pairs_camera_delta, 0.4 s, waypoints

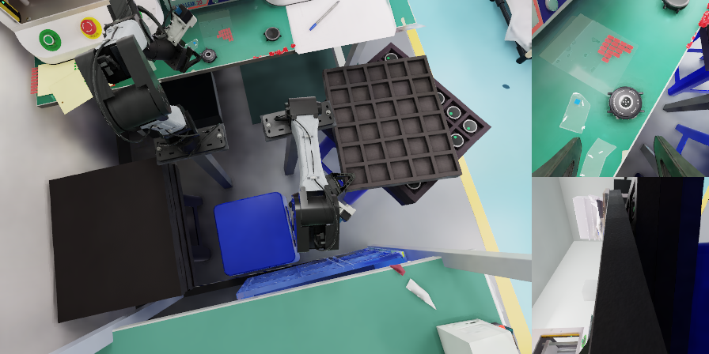R 264 3 909, 91 -41 11, 0 26 97, 28. L -218 -360 833, 48 -28 83, 72 67 -19, 65. Camera 799, -4 -21 -98

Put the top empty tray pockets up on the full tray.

R: position x=-4 y=-10 z=+11 rotation rx=+3.1 ry=+1.3 rz=+0.2 grip=-28 | L: position x=+0 y=+0 z=+0 grip=+1
